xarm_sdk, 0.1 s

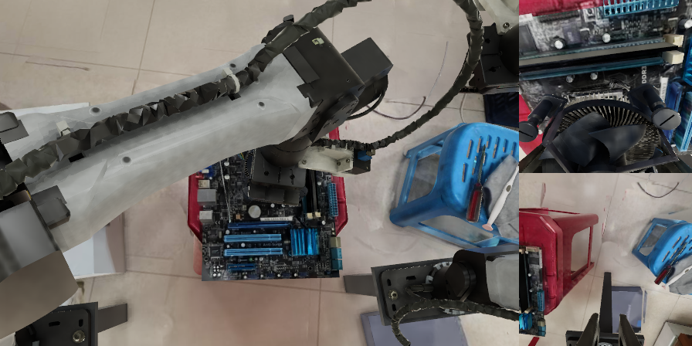R 252 -315 627, 14 1 -99, 1 -100 0, 18. L 199 -64 522, 0 3 -100, -97 23 1, 87. Camera 51 5 1025, 27 -9 -96, -12 -99 6
right.set_servo_cartesian([252.4, -314.5, 626.6, -179.7, -8.3, 0.3])
right.set_gripper_position(167)
left.set_servo_cartesian([198.6, -64.4, 521.8, 179.4, 1.9, -103.2])
left.set_gripper_position(797)

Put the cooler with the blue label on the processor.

right.set_servo_cartesian([252.1, -315.4, 634.5, -180.2, -9.4, 0.3])
right.set_gripper_position(153)
left.set_servo_cartesian([198.5, -65.4, 526.7, 179.4, 0.8, -103.1])
left.set_gripper_position(429)
